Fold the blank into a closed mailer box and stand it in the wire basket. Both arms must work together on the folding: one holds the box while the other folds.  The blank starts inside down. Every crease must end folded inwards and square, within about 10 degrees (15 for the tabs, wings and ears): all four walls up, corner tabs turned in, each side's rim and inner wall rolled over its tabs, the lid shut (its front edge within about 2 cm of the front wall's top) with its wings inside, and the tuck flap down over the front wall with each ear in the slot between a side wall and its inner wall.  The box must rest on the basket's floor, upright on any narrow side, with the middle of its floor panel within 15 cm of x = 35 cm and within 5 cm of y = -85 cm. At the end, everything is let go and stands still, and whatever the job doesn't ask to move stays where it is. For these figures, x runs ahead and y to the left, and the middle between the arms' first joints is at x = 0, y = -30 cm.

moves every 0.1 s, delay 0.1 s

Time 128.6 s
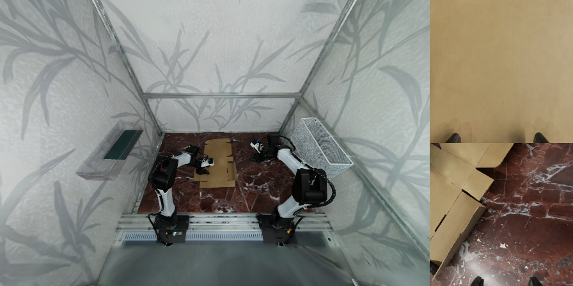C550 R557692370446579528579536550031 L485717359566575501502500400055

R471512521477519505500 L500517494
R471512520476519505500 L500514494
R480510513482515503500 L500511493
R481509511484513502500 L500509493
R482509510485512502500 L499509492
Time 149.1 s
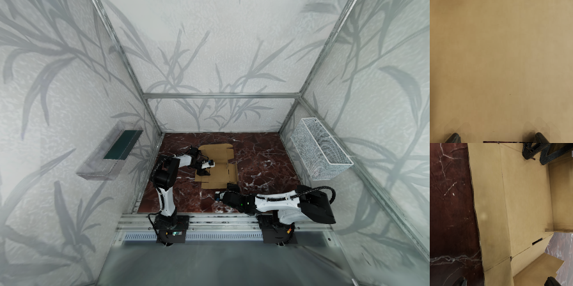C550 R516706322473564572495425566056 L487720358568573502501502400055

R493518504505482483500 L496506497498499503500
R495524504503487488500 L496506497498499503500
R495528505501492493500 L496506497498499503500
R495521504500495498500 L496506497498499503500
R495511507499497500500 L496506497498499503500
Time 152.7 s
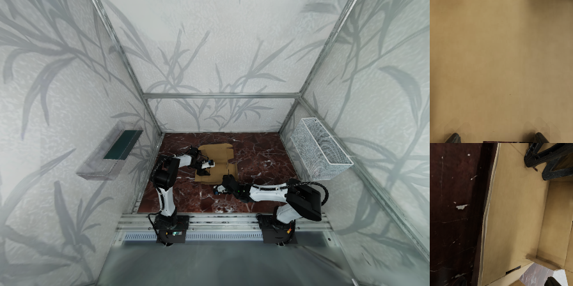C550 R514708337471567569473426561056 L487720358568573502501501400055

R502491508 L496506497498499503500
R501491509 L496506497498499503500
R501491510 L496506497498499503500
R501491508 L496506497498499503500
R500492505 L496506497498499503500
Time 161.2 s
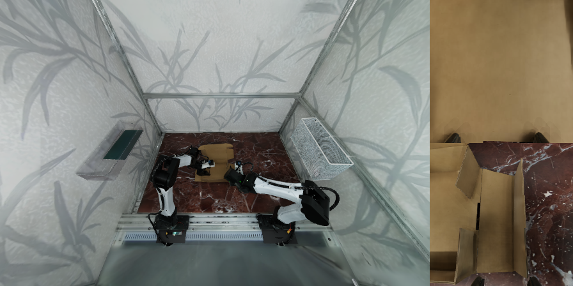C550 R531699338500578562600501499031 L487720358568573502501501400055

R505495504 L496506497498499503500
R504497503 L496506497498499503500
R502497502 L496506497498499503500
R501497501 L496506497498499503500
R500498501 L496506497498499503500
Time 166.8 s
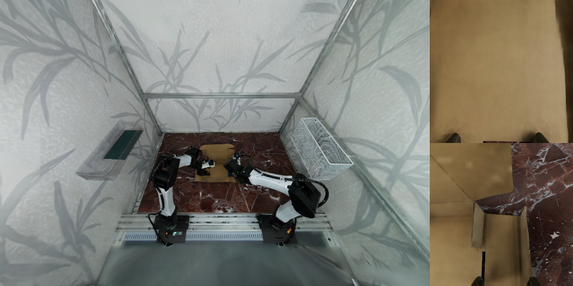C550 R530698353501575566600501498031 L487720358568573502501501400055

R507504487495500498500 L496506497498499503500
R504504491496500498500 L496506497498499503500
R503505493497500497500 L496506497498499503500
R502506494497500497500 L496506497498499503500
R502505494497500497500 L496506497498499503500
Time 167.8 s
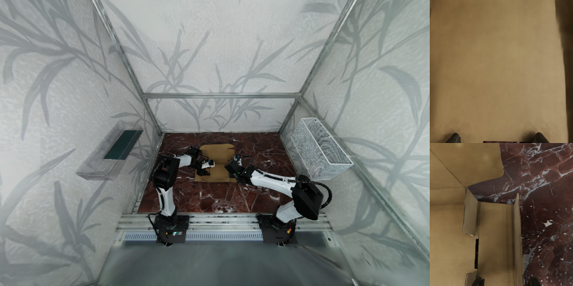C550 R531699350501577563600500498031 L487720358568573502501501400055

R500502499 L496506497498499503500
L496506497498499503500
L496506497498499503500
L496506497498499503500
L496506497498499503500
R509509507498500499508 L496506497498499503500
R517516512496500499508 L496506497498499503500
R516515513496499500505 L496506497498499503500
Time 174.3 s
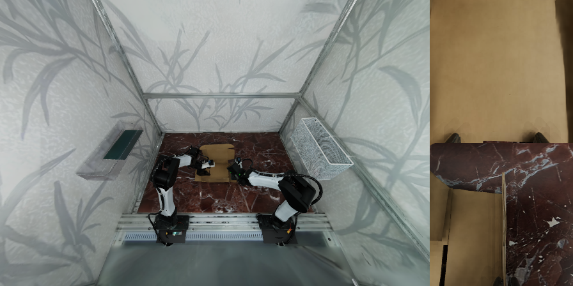C550 R535714353502580560600499498002 L487720358568573502501501400055

R493475500 L496511497498499503500
R489474501 L496510497498499503500
R485473501 L496511497498499503500
R481473501 L496511497498499503500
R477473501502500503500 L496511497498499503500
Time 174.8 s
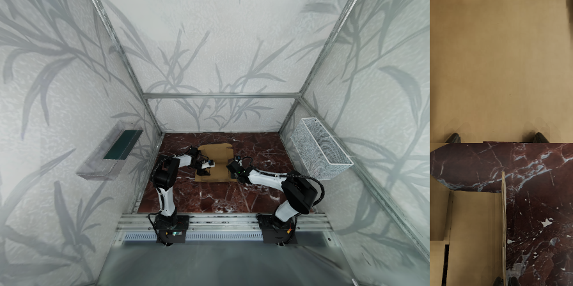C550 R535708353505581558600495498002 L487720358568573502501501400055

R477477502503500504500 L496511497498499503500
R474480502503500506500 L496511497498499503500
R471482503503499507500 L496511497498499503500
R469483504503499507500 L496511497498499503500
R469485504503499508500 L495511497498499503500
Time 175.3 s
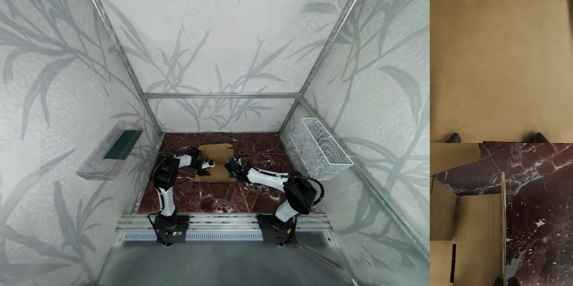C550 R533704352508581559600493497002 L487720358568573502501501400055

R471489504502499507500 L496511497498499503500
R479493503501499503500 L495511497498499503500
R481496503 L495511497498499503500
R481497503 L495511497498499503500
R485499503 L495511497498499503500
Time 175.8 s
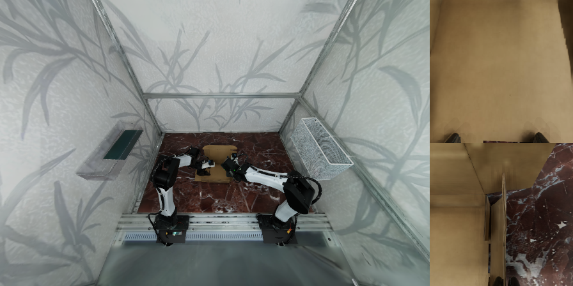C550 R526701353502580560600500497002 L487720358568573502501502400055

R490500503 L495511497498499503500
R494501503 L495511497498499503500
R496502503 L495511497498499503500
R496502503 L495511497498499503500
R496502503 L495511497498499503500
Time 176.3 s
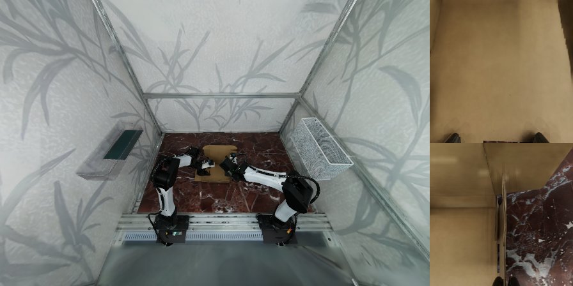C550 R524700353500580560600501497002 L487720358568573502501502400055

R497502502 L495511497498499503500
R499502502 L495511497498499503500
R500502502 L495511497498499504500
R502502501 L495511497498499504500
R503502501 L495511497498499504500
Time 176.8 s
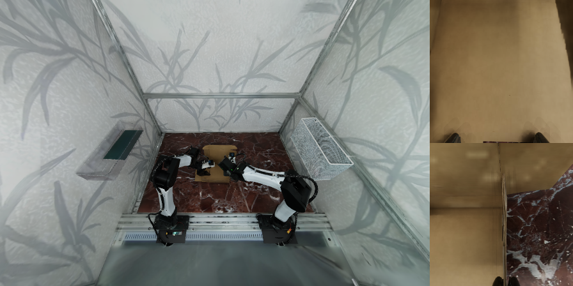C550 R522700353500580560600502498002 L487720358569573502501502400055

R503502501 L495511497498499504500
R503502501 L495511497498499504500
R504502501501500498540 L495511497498499504500
R504502501501500498540 L495511497498499504500
R504501500501500498529 L495511497498499504500
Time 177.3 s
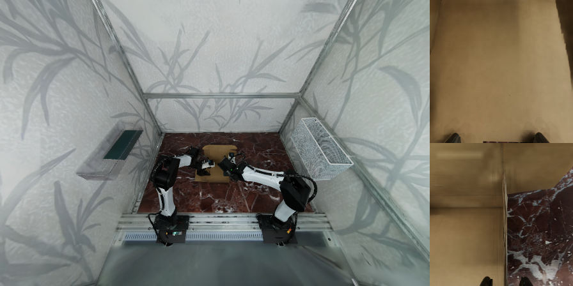C550 R522701353500580560600501499041 L487720358569573502501502400055

R505499500501501498508 L495511497498499504500
R505499500 L495511497498499504500
R505499500 L495511497498499504500
R504499499 L495511497498499504500
R504499499 L495511497498499504500
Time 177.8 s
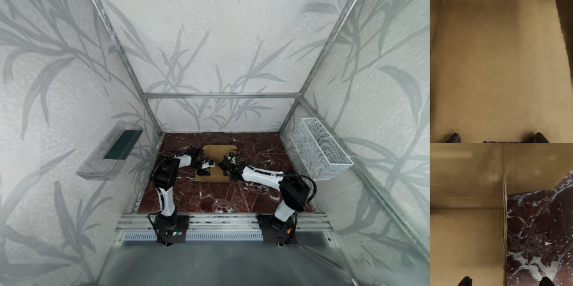C550 R522701353501580560600500498048 L487720358569573502501502400055

R502484499 L495511497498499504500
R501468499 L495511497498499504500
R510466500 L495511497498499504500
R518467501502500503500 L495511497498499504500
R527481499 L495511497498499504500
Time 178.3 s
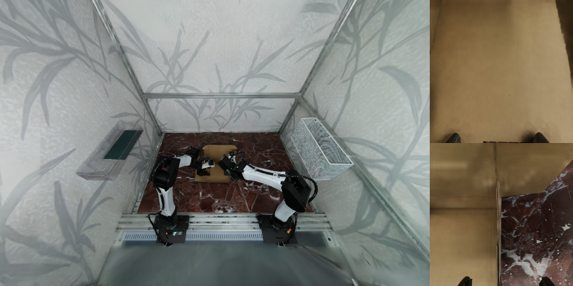C550 R525695353502580560600498498048 L487720358569573502501502400055

R531494499 L495511497498499504500
R519510498 L495511497498499504500
R504517499499498503500 L495511497498499504500
R484511501500497505500 L495511497498499504500
R472504504501498506500 L495511497498499504500
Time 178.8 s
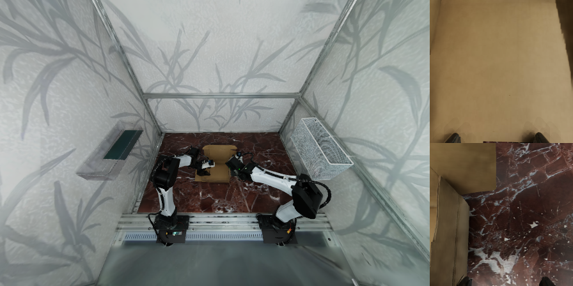C550 R534699352506580559600495497048 L487720358569573502501502400055

R465504505501498505500 L495511497498499504500
R462503504501499505500 L495511497498499504500
R464505505502500506500 L495511497498499504500
R468509505502501506500 L495511497498499504500
R474514505502502505500 L495511497498499504500
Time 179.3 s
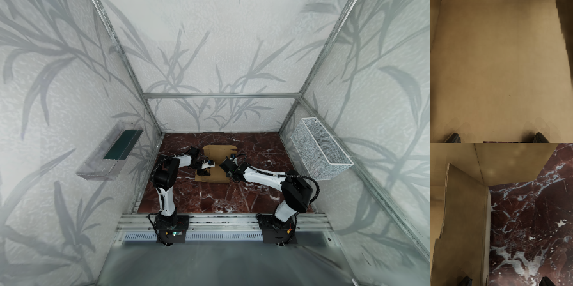C550 R525705352505581558600495499048 L487720358569573502501502400055

R477516505502501505500 L495511497498499504500
R483517505503501505500 L495511497498499504500
R488518505503501506500 L495511497498499504500
R496519504502501505500 L495511497498499504500
R501519502501501504500 L495511497498499504500
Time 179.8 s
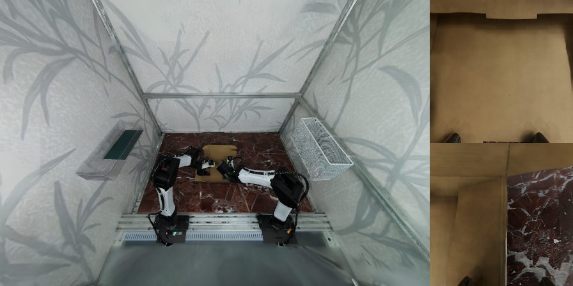C550 R522712352503580559600497499048 L487720358569573502501502400055

R501514503501501503500 L495511497498499504500
R502510503501501503500 L495511497498499504500
R503507504501501503500 L495511497498499504500
R506507503 L495511497498499504500
R506505503 L495511497498499504500
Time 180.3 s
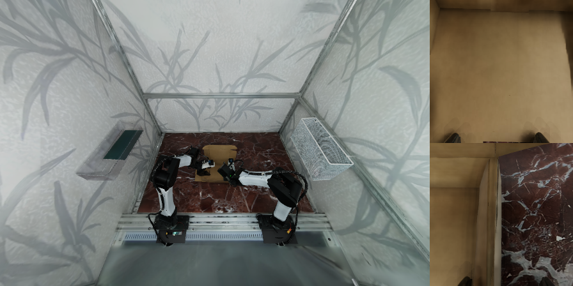C550 R524716352503580560600497498048 L487720358569573502501502400055

R502502503 L495511497498499504500
R502499504 L495511497498499504500
R503499503500499503500 L495511497498499504500
R503499502 L495511497498499504500
R501498501 L495511497498499504500
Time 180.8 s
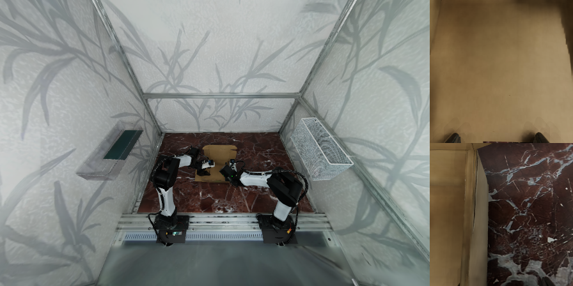C550 R527718353504580560600497497048 L487720358569573502501502400055

R498496501500499503500 L495511497498499504500
R497495501500499503500 L495511497498499504500
R497495501500499503500 L495511497498499504500
R497495501500499503500 L495511497498499504500
R497496501 L495511497498499504500
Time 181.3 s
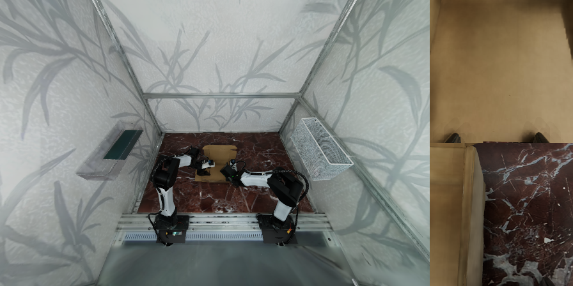C550 R527718353503580560600498498048 L487720358569573502501502400055

R497497501 L495511497498499504500
R498499500 L495511497498499504500
L495511497498499504500
L495511497498499504500
L495511497498499504500
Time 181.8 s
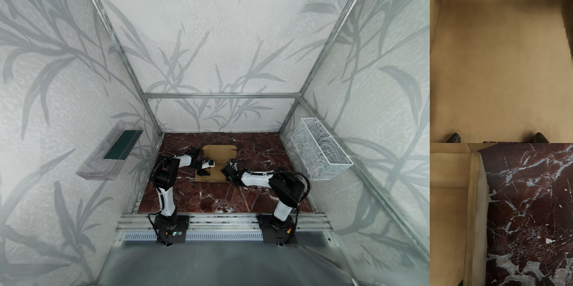C550 R527717353502580560600499499048 L487720358569573502501502400055

R495498501496494498518 L495511497498499504495
R491497502493487496518 L495511497498499504495
R488496503491483495509 L492496497498499504490
R486495504490482495500 L490481497498499504490
R488498501490483495500 L489471498498499504490
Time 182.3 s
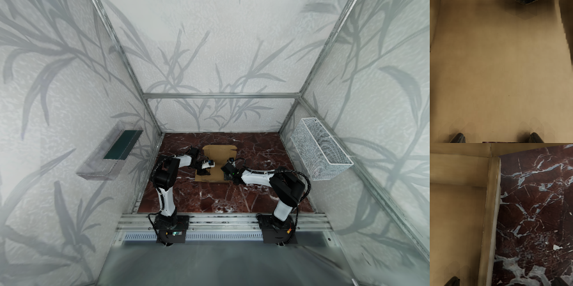C550 R524716354496583555599498511066 L487720358568574501501502400044

R488501499489481493500 L480468501505503500490
R488504498487479492500 L473466508514508494490
R491512497489484493500 L468463517523511489490
R496520496491489494500 L472463517526512486490
R500524493493494495500 L485464513523513486491
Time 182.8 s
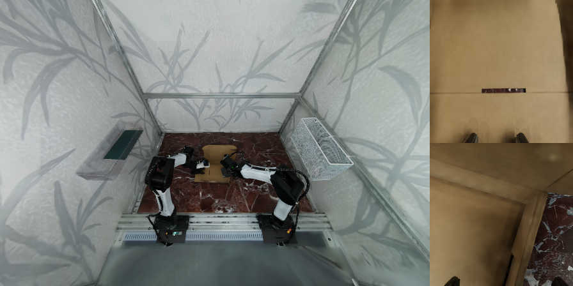C550 R520713356489588547595496530066 L473718358564577503496508400026

R501522494495497496500 L493464512522513486495
R501519496496498497500 L496463513521512486500
R501518497497499497500 L495463513519510486500
R501518497497499497500 L496464513518508486500
R501517497497499497500 L498465513516507487500
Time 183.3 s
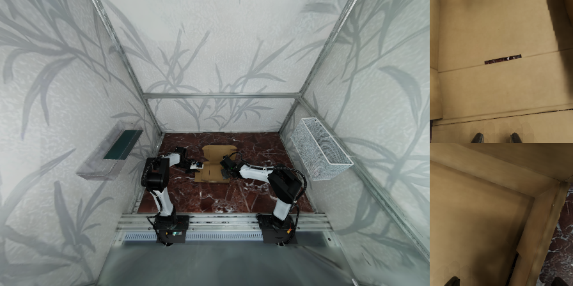C550 R520716355490589545595495532066 L467716358569572506486522403021

R502517497497500498500 L500465514516506488500
R501518497497500498500 L500466514515505488500
R501521497497500498500 L499466515514504489500
R501521498497500498500 L500467515513504489500
R501519498497500498500 L502468514512503490500
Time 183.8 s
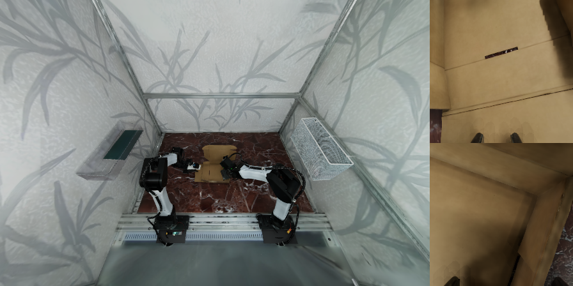C550 R520719355490589545594494532066 L464714358572569507481529406021

R501515498498500498500 L504468515511502490500
R501513498498500498500 L505469515510501490500
R502513498497500498500 L505470515509500491500
R502513497497500498500 L504470515509500491500
R502513497497500498500 L504472513508500492500
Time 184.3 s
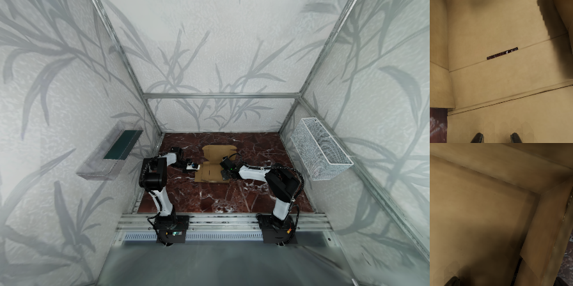C550 R520720355490589545594495532066 L464711361575566509481534408021

R502511497498500498500 L505478509506500493500
R502511497497500498500 L505486504503501495500
R503511497497500497500 L503494501501501497500
R503510496497500497500
R503510496497500497500
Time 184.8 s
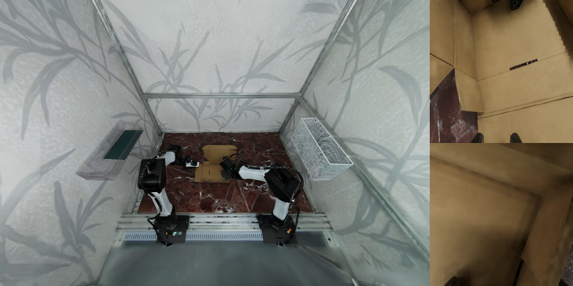C550 R520720355489589545594495532066 L465706362578561512483540410021

R503510496497500497500 L500502499
R503510496497500497500 L500502500
R503510496497500497500 L499502500
R503510496497500497500 L499502500
R503510496497500497500 L499502500
R503510496497500497500 L499502500
R503510496497500497500 L500502500
R503510496497500497500 L500502500
R503510496497500497500 L499502500
R503510496497500497500 L499502500
R503510496497500497500 L499502500
R503510496497500497500 L500502500
R503510496497500497500 L500502500
R503510496497500497500 L500502500
R503510496497500497500 L500513510503502500495
R503510496497500497500 L500523521507505500495
R503510496497500497500 L501533530511508499491
R503510496497500497500 L501524524510507499492
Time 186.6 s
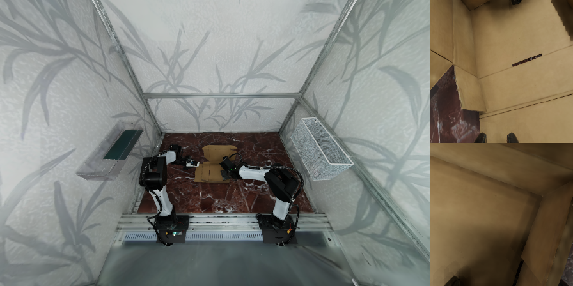C550 R520720355489589545594495532066 L465712367579561511480542411013

R503510496497500497500 L501511529508505499494
R503510496497500497500 L502499536506502498495
R503510496497500497500 L502496530504501498495
R503510496497500497500 L512500512
R503510496497500497500 L523503496497501498500
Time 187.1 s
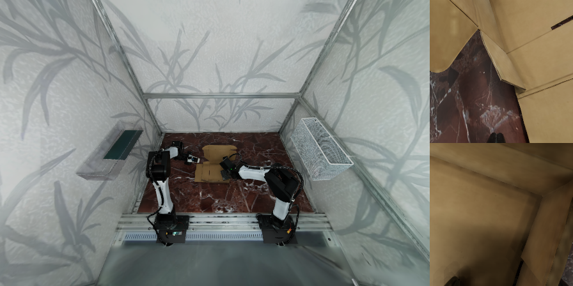C550 R520720355489589545594495532066 L465714379579560514477550417000

R503510496497500497500 L530503494497501498500
R503510496497500497500 L536504493497500498505
R503510496497500497500 L525504491497499499500
R503510496497500497500 L513501493
R503510496497500497500 L505498488499494501500
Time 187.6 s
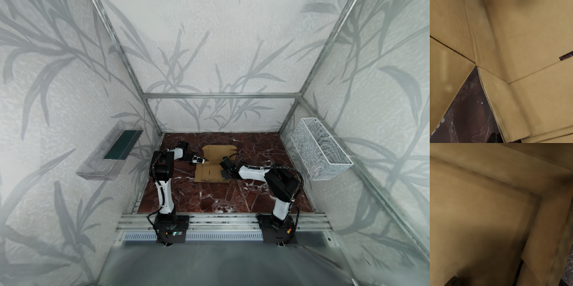C550 R520720355489589545594495532066 L475716376580560510476547415000

R503510496497500497500 L503496482500491502500
R503510496497500497500 L508494478500487504500
R503510496497500497500 L512491482501486504500
R503510496497500497500 L514492490502487504500
R503510496497500497500 L513493496502487504500
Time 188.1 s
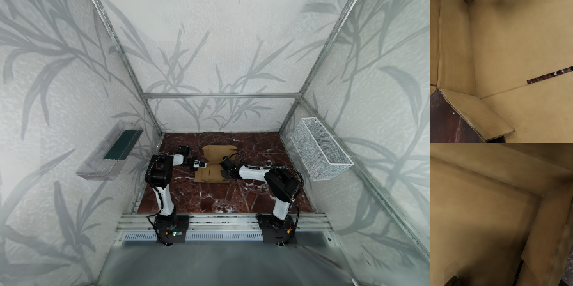C550 R520720355489589545594495532066 L477716367575564517483543412000

R503510496497500497500 L511495500502487503500
R503510496497500497500 L510495500502488503500
R503510496497500497500 L510495500502489502500
R503510496497500497500 L506494502502492501500
R503510496497500497500 L507494503502493501500
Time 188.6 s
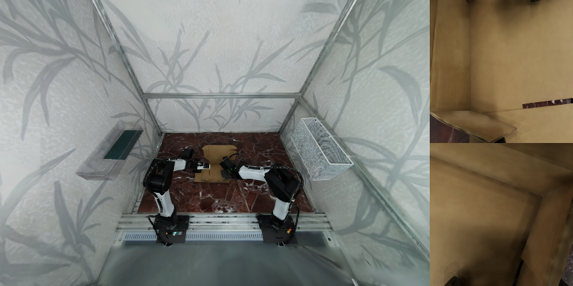C550 R520720355489589545594495532066 L481717365570567525491542410000

R503510496497500497500 L507494502502493501500
R503510496497500497500 L510494500502493501500
R503510496497500497500 L509494500502494501500
R503510496497500497500 L506494501503496500500
R503510496497500497500 L503494502503497500500
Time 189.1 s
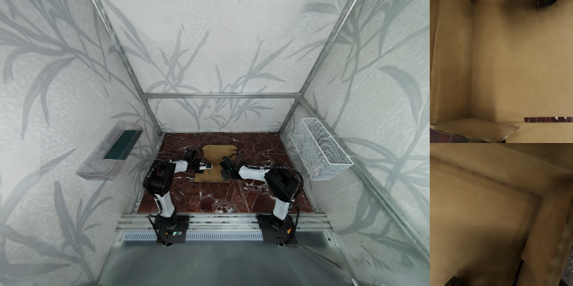C550 R520720355489589545594495532066 L483717365567569528495541409000

R503510496497500497500 L502494501503498499500
R503510496497500497500 L502494501503498499500
R503510496497500497500 L502494501503499499500
R503510496497500497500 L502494501503499499500
R503510496497500497500 L502496501
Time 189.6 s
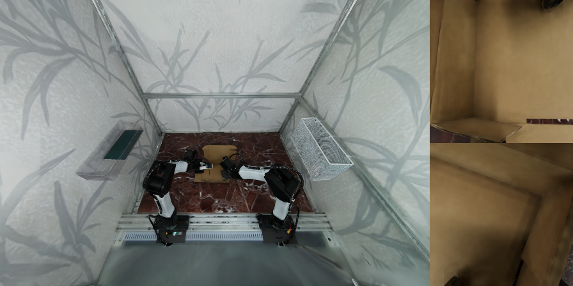C550 R520720355489589545594495532066 L483716365567568530497543410000

R503510496497500497500 L501498500
R503510496497500497500
R503510496497500497500
R503510496497500497500
R503510496497500497500 L490500497
